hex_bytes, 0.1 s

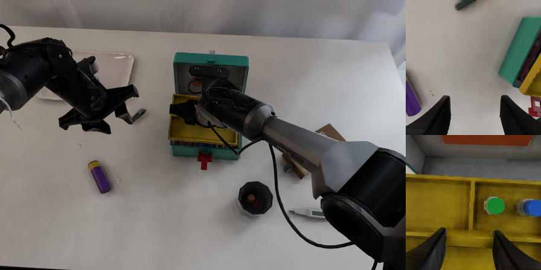R 8 588 389, -8 89 45, 99 12 -5, 44. L -183 541 342, 27 96 9, 91 -28 30, 46. Camera 693, 0 87 50, 100 -1 0

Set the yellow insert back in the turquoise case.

7E081381C800800800FFF8008008008008008008CC
